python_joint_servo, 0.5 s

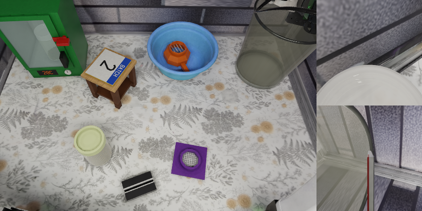R joints -5 103 105 -30 12 -83, 528 -382 341, 84 -28 -46, 43 -16 89, 4. L joints 74 19 14 -26 16 9, 105 506 131, 48 72 -50, 83 -56 -1, 54. Camera -3 -2 709, 49 -2 -87, 0 -100 2
right.servo_j([-0.093, 1.792, 1.826, -0.519, 0.201, -1.447])
right.gripper.move(0.004)
left.servo_j([1.285, 0.331, 0.250, -0.462, 0.271, 0.156])
left.gripper.move(0.054)

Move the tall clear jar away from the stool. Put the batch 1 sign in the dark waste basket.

right.servo_j([-0.093, 1.791, 1.824, -0.498, 0.207, -1.441])
right.gripper.move(0.000)
left.servo_j([1.276, 0.328, 0.249, -0.465, 0.269, 0.144])
left.gripper.move(0.030)
